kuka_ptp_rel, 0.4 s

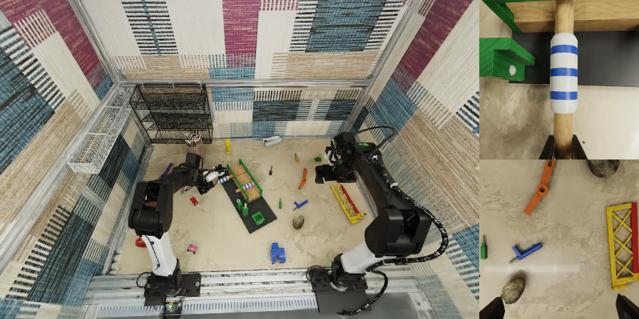R joints -2 91 86 -73 -1 -2, 327 -315 189, 20 0 -98, -1 -100 0, 94. L joints -9 109 68 -25 21 51, 410 185 47, 31 -40 -86, -88 -46 -10, 14. Camera -111 61 889, 62 -2 -78, -3 -100 0

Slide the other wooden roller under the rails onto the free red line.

L: PTP_REL {A1 -1.50, A2 1.36, A3 1.73, A4 0.13, A5 -0.62, A6 -1.46}
L: GRIP(0.0)
